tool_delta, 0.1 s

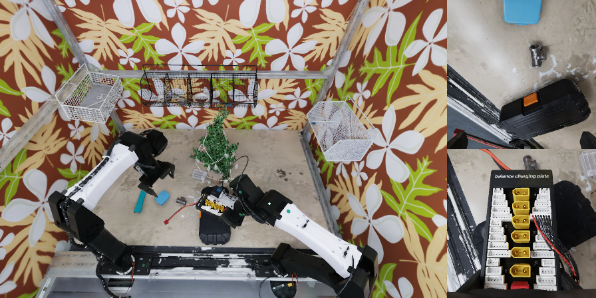R 4 709 292, -54 81 22, 44 4 90, 67. L -241 688 388, 17 98 -7, 52 -3 85, 90. Camera 890, 0 77 64, 100 0 0

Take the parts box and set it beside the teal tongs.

R572492550489519506459 L497493502504500498501
